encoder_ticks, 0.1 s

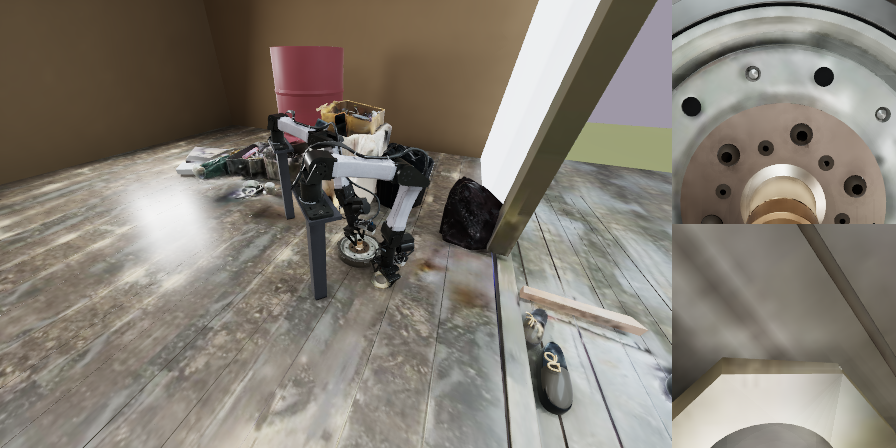R joints -4 190 89 11 1 -12, 288 -329 18, -1 0 -100, 14 -99 0, 91. L joints -58 190 119 2 1 -1, 265 -121 77, 19 -32 -93, -85 -53 0, 60. Camera -146 -899 789, 29 76 -58, 94 -35 0
2001,4212,3060,2168,2058,1909,91,1382,4208,3397,2075,2055,2040,60

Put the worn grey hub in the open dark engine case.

2001,4212,3060,2168,2058,1909,92,1382,4234,3437,2063,2053,2030,60
